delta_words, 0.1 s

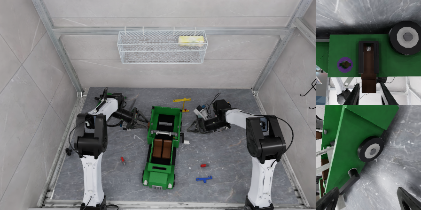R 180 841 510, -80 60 3, 57 74 36, 89. L -63 790 519, 85 51 -10, 12 0 99, 33. Camera 899, 0 78 63, 100 0 0

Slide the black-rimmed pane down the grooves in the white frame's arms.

R right 22 up 6 away 32 tipaway 1 cw 7 tipright 13 open 1 L left 25 up 15 away 2 tipaway 0 open 1
